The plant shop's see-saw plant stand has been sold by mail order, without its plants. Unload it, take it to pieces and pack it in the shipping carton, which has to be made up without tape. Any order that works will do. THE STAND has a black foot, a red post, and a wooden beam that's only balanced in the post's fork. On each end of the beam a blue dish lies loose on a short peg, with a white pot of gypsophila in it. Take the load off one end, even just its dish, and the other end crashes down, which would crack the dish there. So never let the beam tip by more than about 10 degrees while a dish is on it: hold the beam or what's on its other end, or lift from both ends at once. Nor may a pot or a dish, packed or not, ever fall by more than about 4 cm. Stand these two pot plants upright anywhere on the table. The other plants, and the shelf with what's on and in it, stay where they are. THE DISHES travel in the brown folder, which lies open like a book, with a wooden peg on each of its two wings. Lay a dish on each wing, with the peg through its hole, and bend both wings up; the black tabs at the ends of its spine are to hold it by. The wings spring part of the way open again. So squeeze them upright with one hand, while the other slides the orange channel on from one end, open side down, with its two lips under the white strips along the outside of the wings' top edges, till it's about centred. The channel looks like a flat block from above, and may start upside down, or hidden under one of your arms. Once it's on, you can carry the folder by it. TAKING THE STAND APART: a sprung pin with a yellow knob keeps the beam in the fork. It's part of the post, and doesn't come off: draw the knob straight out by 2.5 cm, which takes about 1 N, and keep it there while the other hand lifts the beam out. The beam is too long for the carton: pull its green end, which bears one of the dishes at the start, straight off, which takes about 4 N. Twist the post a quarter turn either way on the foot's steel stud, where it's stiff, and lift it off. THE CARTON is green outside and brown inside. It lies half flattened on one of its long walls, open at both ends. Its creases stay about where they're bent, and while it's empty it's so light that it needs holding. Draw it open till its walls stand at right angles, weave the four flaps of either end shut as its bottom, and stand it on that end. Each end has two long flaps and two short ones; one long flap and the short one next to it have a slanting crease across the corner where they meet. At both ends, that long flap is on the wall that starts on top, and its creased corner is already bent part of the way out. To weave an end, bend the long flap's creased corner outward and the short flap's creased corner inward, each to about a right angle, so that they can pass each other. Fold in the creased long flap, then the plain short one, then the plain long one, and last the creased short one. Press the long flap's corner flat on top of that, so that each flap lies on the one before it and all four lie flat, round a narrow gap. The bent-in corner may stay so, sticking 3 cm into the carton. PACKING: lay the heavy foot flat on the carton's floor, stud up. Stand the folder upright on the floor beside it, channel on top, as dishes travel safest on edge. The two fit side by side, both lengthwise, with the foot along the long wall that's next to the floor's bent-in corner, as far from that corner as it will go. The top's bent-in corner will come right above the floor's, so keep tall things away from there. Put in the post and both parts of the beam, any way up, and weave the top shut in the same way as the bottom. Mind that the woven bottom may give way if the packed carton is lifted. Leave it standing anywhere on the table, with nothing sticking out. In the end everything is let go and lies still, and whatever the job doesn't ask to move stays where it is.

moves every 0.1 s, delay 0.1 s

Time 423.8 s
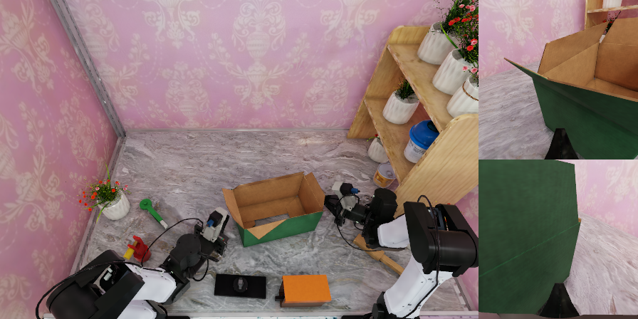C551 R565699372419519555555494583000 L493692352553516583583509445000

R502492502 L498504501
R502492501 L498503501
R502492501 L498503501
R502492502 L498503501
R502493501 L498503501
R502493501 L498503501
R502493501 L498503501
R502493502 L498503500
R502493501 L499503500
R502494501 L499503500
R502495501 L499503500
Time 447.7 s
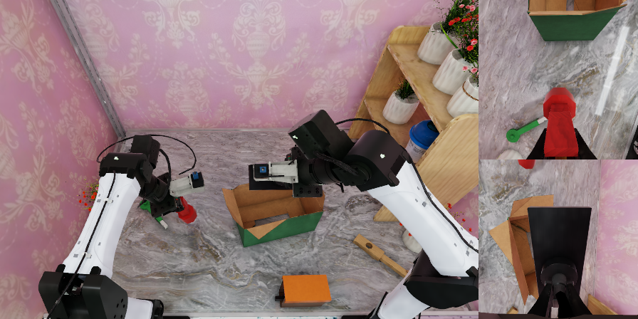C551 R527635349465582546497450586016 L461672348534592517528508404022

R510502534510498493490 L509490503502504496490
R508500529509499494490 L508490503502503496490
R505498522508499497490 L508490503502503496490
R501494516508499500490 L508490503502503496490
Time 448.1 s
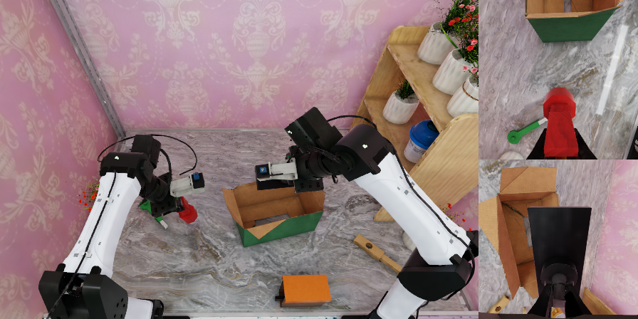C551 R531643356476586544488452587016 L461671348535592517526508404022

R501494513507499501490 L508491503502503496490
R500492514507500502490 L508491504502502496490
R498489514508501503490 L508491504502502495490
R497488514508501504490 L508491503502502495490
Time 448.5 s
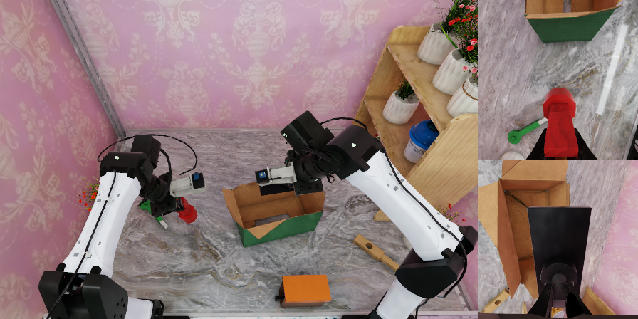C551 R533649356481590540483457589016 L461671348535592517526508404022

R497487513508501504490 L508491503502502496490
R497486513509501504490 L508491503502502496490
R497486513509501504490 L507491503502502496490
R497487513508501504490 L507491503502502496490
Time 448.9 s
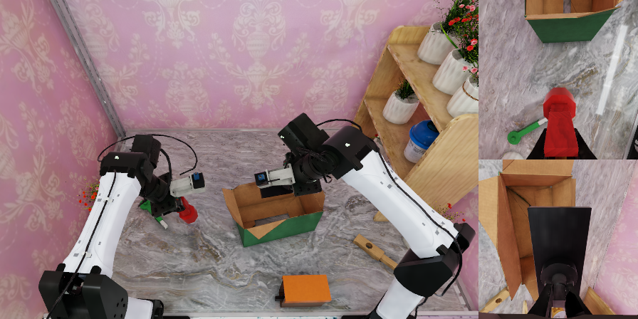C551 R533653357483591538481460589016 L461671348535592517526508404022

R497485513509501505490 L507491503502502496490
R497482513509501505490 L507491503502502496490
R497480512509501506490 L507491503502502496490
R496477512510501506490 L507492503502502496490
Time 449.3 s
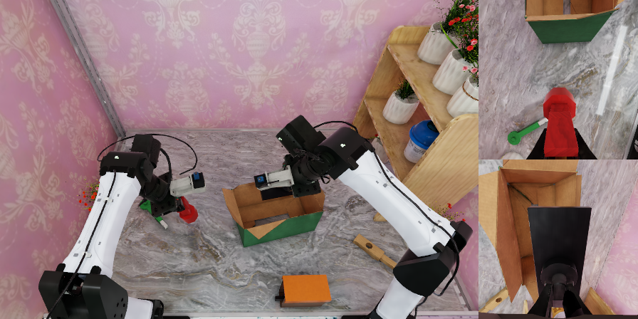C551 R534655357485592537480461590016 L462670348536592517525508404022

R496477511510501506490 L505495502501502497490
R496477511510501507490 L503498500
R496477511510502507490 L502499500
R496477511510502507490
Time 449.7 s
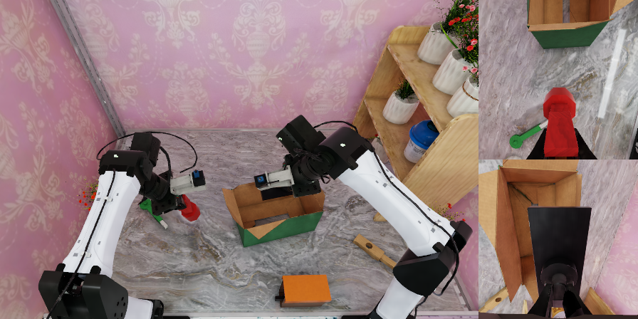C551 R534655357485592537480461590016 L463669349538591517524508403022

R496477511510502507490
R496477511510501506490
R496477511510501506490
R496477510510501506490
R496477511510502507490
R496477510510502507490
R496477510510502507490
R496477510510502506490
R496476510510502506490
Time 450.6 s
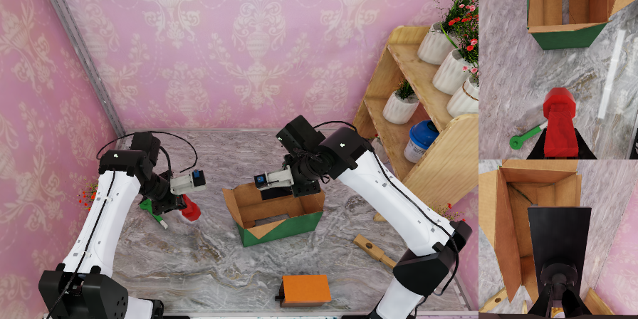C551 R534655357485592537480461590016 L463669349539591517524508403022

R496476510510501507490
R497476511510502507490
R496476510510502507490
R496476510510502507490
R496476510510502507490
R496476510510502506490
R496476510510502506490
R497477510509501506490
R497477509509501506490
R497477508509501506490
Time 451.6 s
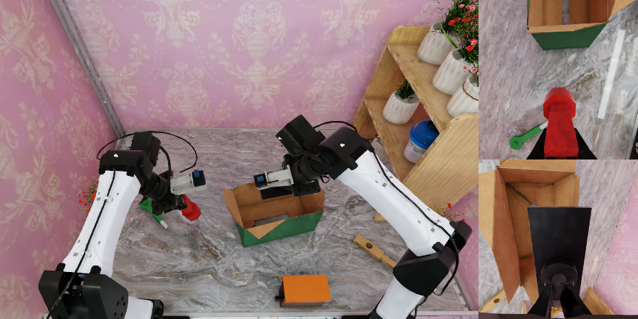C551 R533655358484591537480460589016 L463669349539591517524508403022

R500492510505501503490
R502507512501501499490
R505522513498500495490
R503522512497500495490
R502521510493499493490
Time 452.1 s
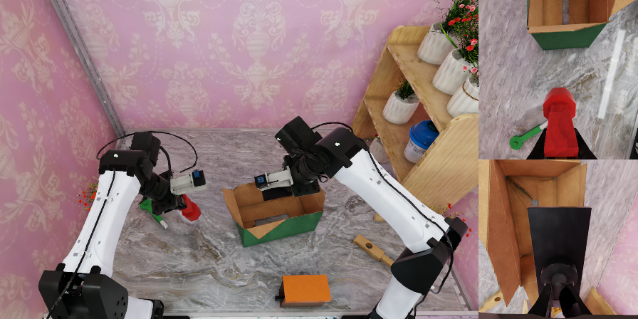C551 R535662360490594532478466592016 L463669349539591517524508403022

R502515509490499492490
R504514506490499493490
R506514503491499495490
R508514497491499496490
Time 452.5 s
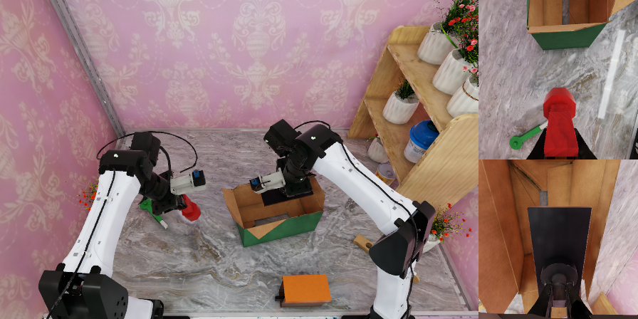C551 R535671363499597522476478595016 L463669349539591517524508403022

R507515496491499497490
R505518496490499498490
R504522495489500498490
R504524495488500498490
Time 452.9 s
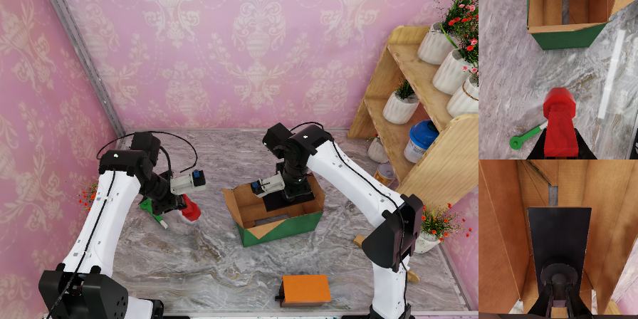C551 R537678363503599513475488596016 L463669349539591517524508403022

R503524494488500498490
R503523494489499499490
R503523494489499499490
R503522494490499499490
